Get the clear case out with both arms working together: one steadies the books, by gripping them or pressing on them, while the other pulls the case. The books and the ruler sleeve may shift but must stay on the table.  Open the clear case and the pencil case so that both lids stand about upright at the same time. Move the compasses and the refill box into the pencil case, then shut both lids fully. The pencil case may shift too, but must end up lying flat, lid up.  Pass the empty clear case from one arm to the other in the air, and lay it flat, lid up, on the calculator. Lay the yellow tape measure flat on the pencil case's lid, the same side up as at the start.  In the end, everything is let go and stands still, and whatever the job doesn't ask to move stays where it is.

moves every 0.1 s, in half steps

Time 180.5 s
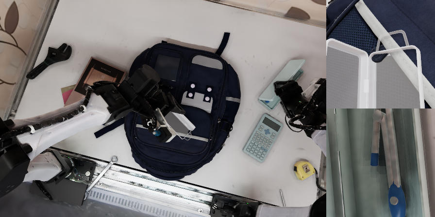C580 R603681298500579561558550435071 L509664269574561473437551441069

R501504506507496502495 L483514498513496501495
R503506503507496502495 L483516498509496504495
R503508503506496501495 L483518496506496509495
R503508503504494501495 L483520496504496509495
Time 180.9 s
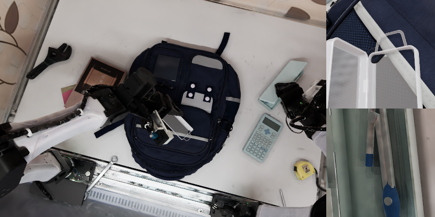C580 R604681297500579562557551435064 L508664269576560475439554442062

R503508503504494501495 L480520495504496509495
R505510503504494501495 L480520495504496509495
R502510501504494501495 L480522495505496511495
R502512501504494501495 L478522493503496512495
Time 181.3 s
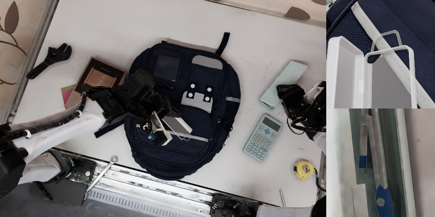C580 R605682297500578562556552435057 L508664268577559475439555443055

R502512501504494499495 L478524493503496512495
R503512503504492499495 L477524491503496512495
R501512504504492499495 L478522493501496514495
R499510506504494501495 L480522495501496514495
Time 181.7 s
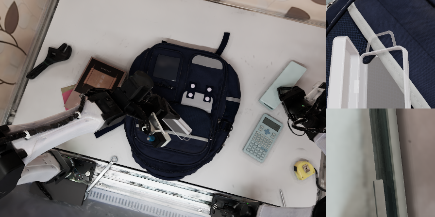C580 R606682296500578562556551435050 L507665268577559475439556443048

R498510507504494501495 L481522497501496514495
R496508507504494501495 L481520497501496514495
R496508509504494501495 L483518498503496512495
R496506507502494501495 L483518498503496512495
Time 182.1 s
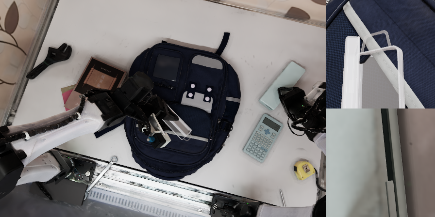C580 R606683296499577563557552437043 L507665267576560476439555443042

R497506505500496500495 L485516499500496510495
R496506501500496500495 L488516501500496510495
R498504499498498500495 L490514502500498508495
R498504499498500500495 L493512504499498506495
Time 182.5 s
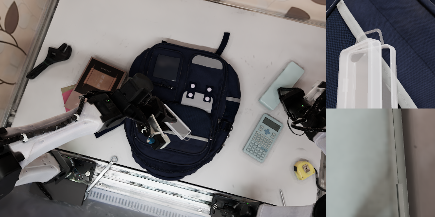C580 R606683297498577564558553438036 L506666266575562476438554443034

R498502499499500502495 L495510505501498504495
R500502498498500500495 L497508503501498504495
R500502498498502500495 L499506502500498502495
R500502498498502500509 L499504502500498502495
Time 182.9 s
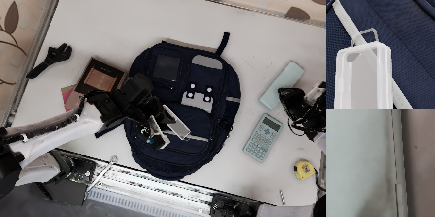C580 R606683297498576565558554439034 L506666266575562476437554444028

R501504498498502500495 L499504504500498502495
R501504498498502500495 L499504502499498502495
R500504498498502500495 L499504502499498502495
R501504496496502501495 L499504502498498500495
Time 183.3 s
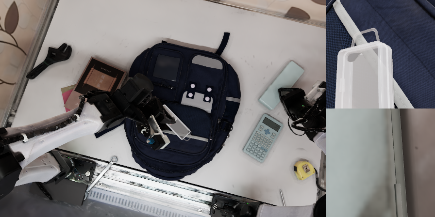C580 R606683297498576565558554439032 L506666266575562476437554444027

R499504496496502501495 L499504502498498500509
R499504496496502499495 L499504502
R499504496496500499509 L499504502
R499504496 L499504502
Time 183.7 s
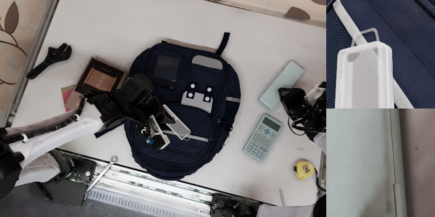C580 R606683297498576565558554439031 L506666266575562476437554444027

R497504497 L499504502
R497504497 L499504502
R497504497 L499504502
R497504497 L499504502
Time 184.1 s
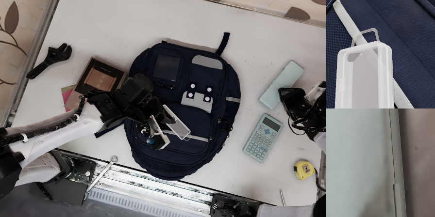C580 R606683297498577564558553438031 L506666266575562476437554444027

R497500495498500500534 L498496509496498501532
R495496495498500500534 L498490515494498499532
R496474483498500500520 L494488516489498505519
R505464460 L486498512484498510500
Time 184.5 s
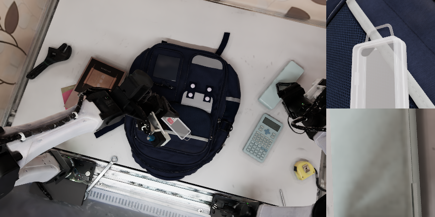C580 R605681297497577564559553439064 L506664269575562477438553442057

R490444449485500491500 L489496515481500513500
R475424450481496480500 L494496518479500515500
R467408465477492466500 L496494517479502515500
R459402475476488461500 L497492519481502515500
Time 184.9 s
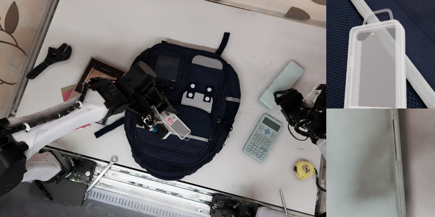C580 R599676288502587550564537433064 L504666271568567471434539436057

R465404482475488459500 L497490519481504513500
R477410481478492460500 L500490518482504513500
R489422482486496466500 L503488514485504508500
R494430485489500472500 L505488511486504503500
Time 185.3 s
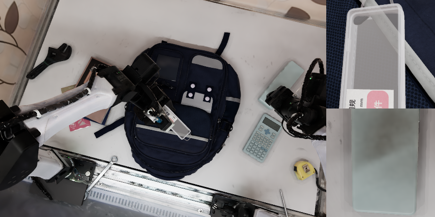C580 R592668285512593535574515434064 L502667273560572464431524432057

R498434490494500477500 L507488511486504501500
R498432499499500478500 L509488512485504499500
R497434505504500483500 L511488512487504499500
R499438506506502484500 L511488512491504496500
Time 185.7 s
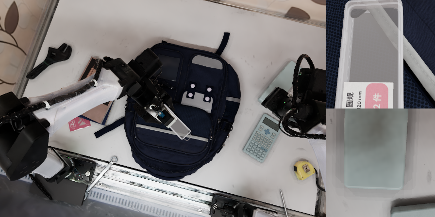C580 R589665282520595525577501436064 L502668273555572458429513430057

R502440510509504487500 L513488511492504494500
R503444514514504488500 L515486513496504491500
R506450517517504492500 L514490515489504497500
R509454520519506495500 L512496516480504503500
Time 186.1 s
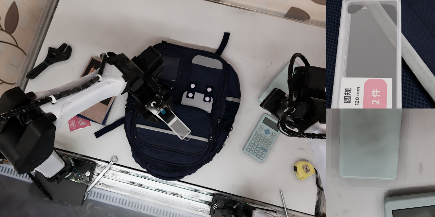C580 R588663280524595521578495437064 L501668273551572453429505430057

R510454522522506497500 L514496517478502503500
R508454525522506497500 L514494517487502497500
R509452527522506499500 L514494515496502493500
R508458525520504499500 L514496515500500492500
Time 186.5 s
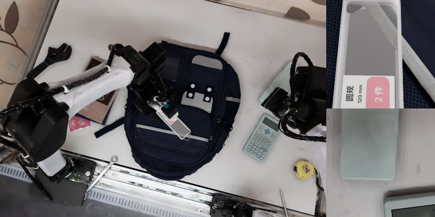C580 R589660281525594525577496436064 L501668274548570447427497431057

R507470521516502498500 L514496515502498491500
R503488514510502500500 L514496515500498492500
R500500508 L514496515500498492500
R501504504 L514496515500498492500
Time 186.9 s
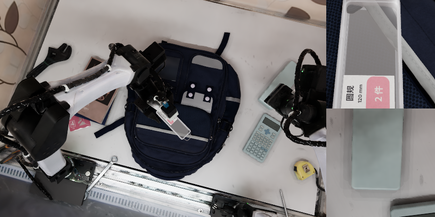C580 R589657283526592530576500435064 L501668274548569446427496431057

R500504500 L514496515504498493500
R500506498 L514496513504498493500
R498506499 L513496511507500494500
R497506497 L511496510505500495500
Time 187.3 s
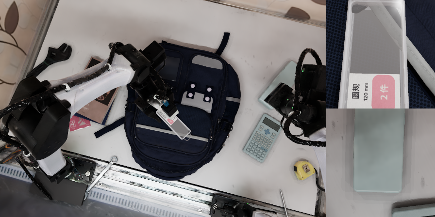C580 R589656284526592531576500435064 L502668275549569446428497431057

R497506497 L508496506
R499506496 L505496503
R499506496 L504496499
R497506497 L503496497
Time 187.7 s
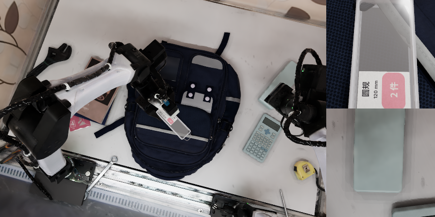C580 R589656284526592531576500435064 L502668276550569448428499431057

R497506497 L501496498
R499506496 L501496496
R499506496 L501496496
R500504498 L501496496
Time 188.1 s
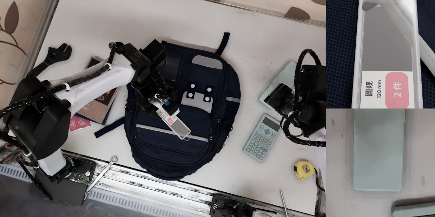C580 R589657283526592530576500435064 L503668276550569448428500431057

L501496496
L501496496
L501496496
L501496496498500499495
L501496496498500499495
L501496496498500499493
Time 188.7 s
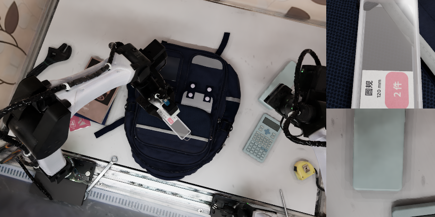C580 R589657283525592530576500435064 L503668276550569448428500431053

L499496496498500499493
L499496496498500499493
L499496496498500499493
L499496496498500499493
